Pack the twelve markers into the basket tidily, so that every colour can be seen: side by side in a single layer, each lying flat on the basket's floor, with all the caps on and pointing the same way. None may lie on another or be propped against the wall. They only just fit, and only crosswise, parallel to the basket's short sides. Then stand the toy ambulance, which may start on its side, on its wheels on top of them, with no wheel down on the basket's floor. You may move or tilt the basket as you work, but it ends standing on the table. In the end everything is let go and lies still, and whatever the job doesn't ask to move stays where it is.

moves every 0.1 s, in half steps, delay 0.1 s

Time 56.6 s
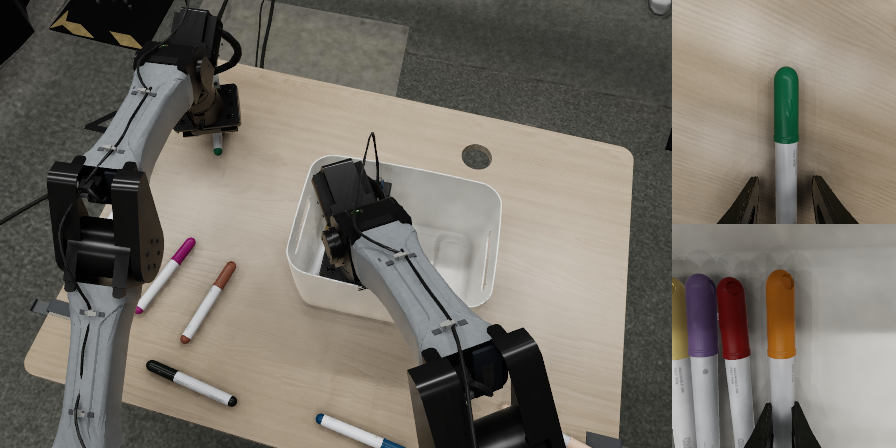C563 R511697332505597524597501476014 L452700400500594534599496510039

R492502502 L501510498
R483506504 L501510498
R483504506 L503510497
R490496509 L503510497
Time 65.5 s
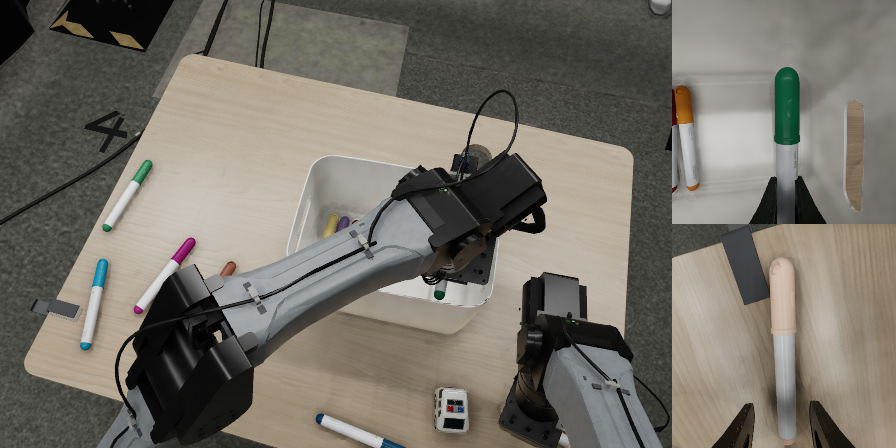C563 R564698281520597490450501413040 L538679329518594530596490474013

R511524485495498497500 L495598503497492505490
R511514485 L492576500499492502490
R511508485 L492556502500494500490
R509504487 L492536502500494500490
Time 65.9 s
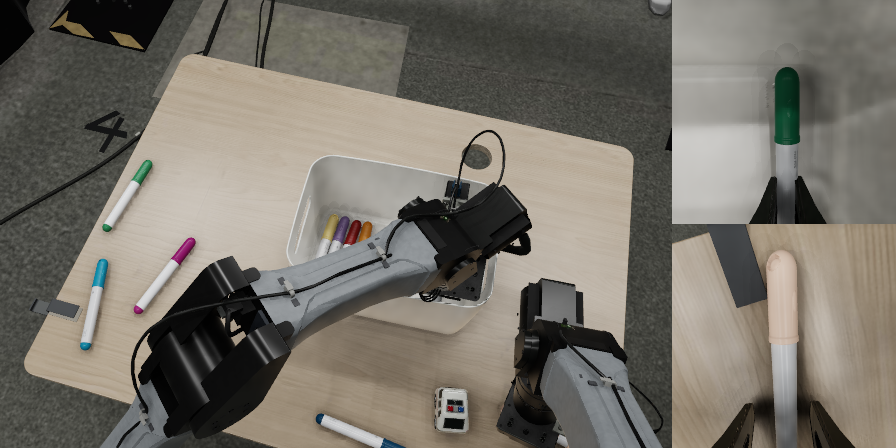C563 R565701280520597489450501413040 L538694329516594529596491475013

R509504487 L492528502
R509504487 L492518500
R509504487 L492508500
R509504487 L494502500498496499490
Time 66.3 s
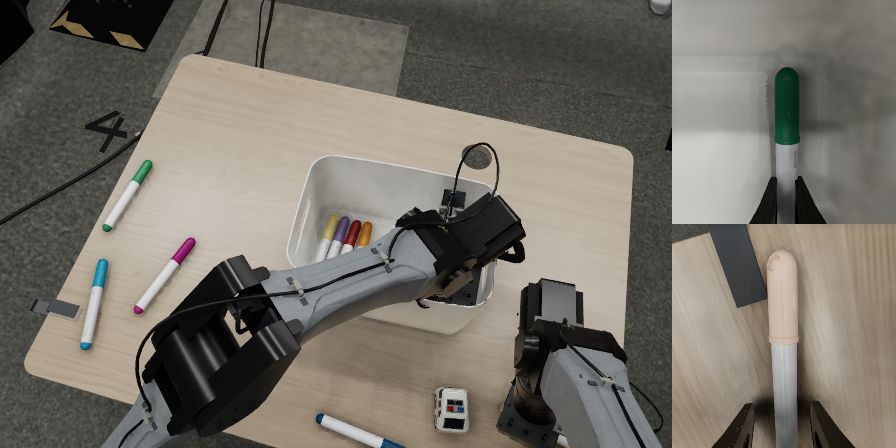C563 R565701280520597489450501413040 L538697329516595528597492475013

R509504487 L497500497
R509504487
R509504487
R509504487
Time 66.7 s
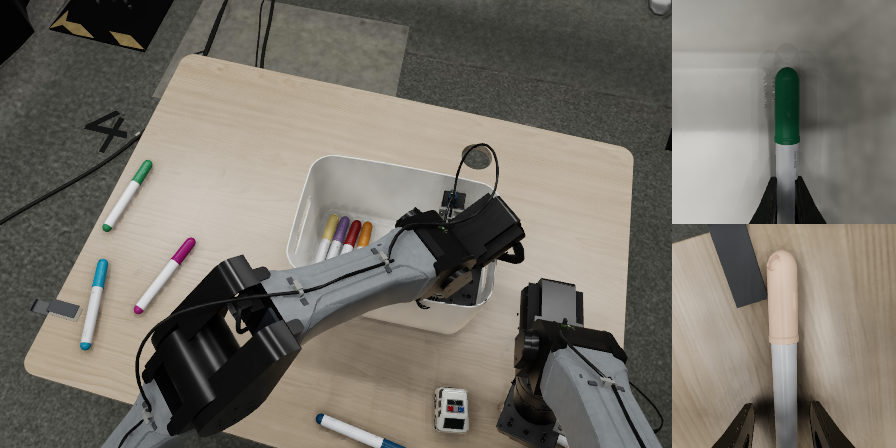C563 R565701280520597489450501413040 L538697328516595528596491475013

R509504487 L496500499
R509504487
R509504487
R509504487 L496498501
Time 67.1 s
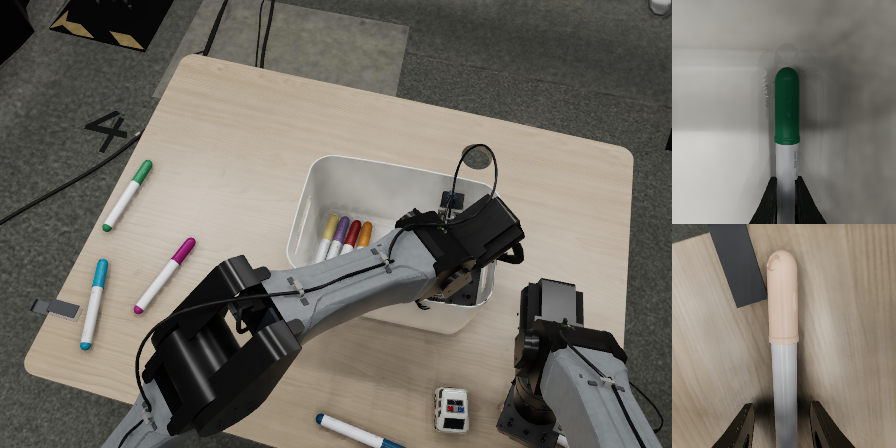C563 R565701280520597489450501413040 L538698328516595528597490477013

R509504487 L496498501
R509504487 L496498499
R509504487 L496498499
R509504487 L496498501
R509504487 L496498501
R509504487 L496498499
R509504487 L496498499
R509504487 L496498499
R509504487 L496498499
R509504487 L496498499
R509504487 L496498501
R509504487 L496496501
R509504487 L496496501
R509504487 L496496501
R509504487 L496496501
R509504487 L496498501
R509504487 L496498501
R509504487 L498496500
R509504487 L498496500
R509504487 L498496500
R509504487497498497460 L498496500500500500514
R509504487497498497460 L500496500500500500509
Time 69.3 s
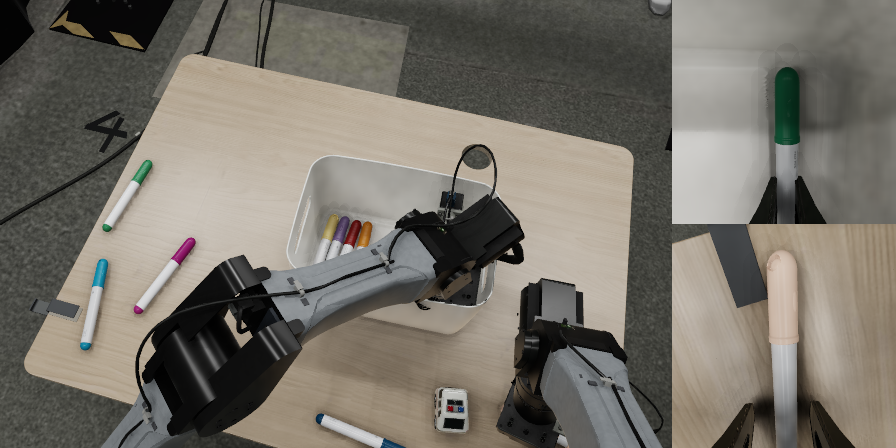C563 R565701281520597490450501413015 L538698328516595528597490477015

R509504485497500497486 L508454506502500493506
R509504485497500497488 L518412516507500488500
R513472501503498495488 L516374517509500485500
R515440519511498493488 L522338523514500480500
